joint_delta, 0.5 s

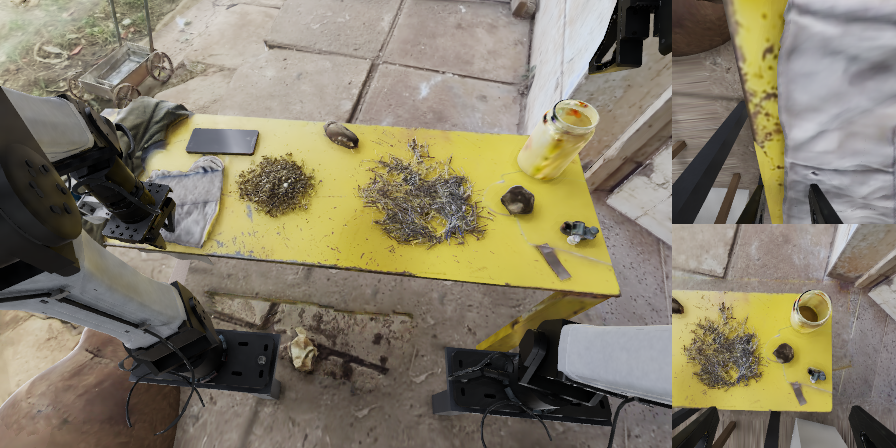R joints -12 76 98 -84 -6 -10, 275 -273 310, 48 1 -88, -1 -100 -2, 95. L joints 34 87 44 -48 1 -50, 188 354 20, 0 -1 -100, 99 -12 0, 33. Camera -75 13 542, 51 7 -86, 8 -100 -3

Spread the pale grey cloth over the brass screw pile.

R505499497501501505500 L499513496516501500467
